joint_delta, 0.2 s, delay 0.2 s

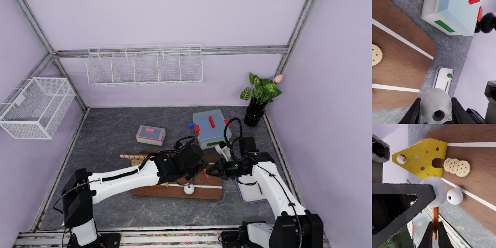R joints 3 70 50 -54 -55 6, 220 -157 162, 12 83 -54, 12 -56 -82, 8. L joints -63 105 85 -26 -12 -90, 259 -130 161, 48 -51 -71, 33 -64 69, 37. Camera -118 -63 881, 64 -1 -77, -2 -100 -1

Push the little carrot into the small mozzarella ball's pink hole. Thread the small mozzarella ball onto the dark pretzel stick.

R506511508512501509492 L496501501498501500463
